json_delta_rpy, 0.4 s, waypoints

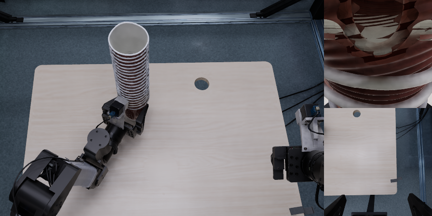R 272 -349 315, 47 1 -88, 2 -100 1, 95. L 530 3 88, 87 -49 5, -49 -87 1, 78. Camera -10 -19 1091, 46 -5 -89, -3 -100 4

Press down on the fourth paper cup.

{"left": {"position": {"x": 3.4, "y": -3.3, "z": -25.8}, "rotation": {"roll": 1.5, "pitch": 1.9, "yaw": -0.5}, "grip": 0.81}}
